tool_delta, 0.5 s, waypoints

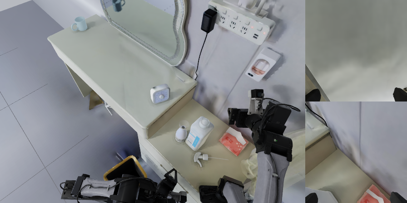R 359 633 381, 0 58 82, 100 3 -2, 92. L 100 996 210, 50 29 82, -24 95 -19, 92. Camera 932, 0 83 56, 100 0 0

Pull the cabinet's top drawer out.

R500500500 L494516510495498500500
